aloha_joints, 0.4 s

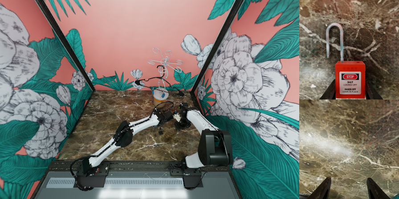R joints 0 89 58 -60 1 -20, 253 -306 72, -2 -1 -100, 34 -94 0, 55. L joints -59 154 140 -71 -21 -73, 323 -125 14, 35 9 -93, 25 -97 0, 43. Camera -52 -61 799, 64 -1 -77, 0 -100 1
[-1.038, 2.681, 2.452, -1.236, -0.361, -1.271, 0.44, 0.004, 1.551, 1.013, -1.046, 0.012, -0.347, 0.57]

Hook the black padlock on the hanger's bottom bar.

[-1.035, 2.666, 2.434, -1.231, -0.356, -1.265, 0.00, 0.004, 1.551, 1.013, -1.046, 0.012, -0.347, 0.56]
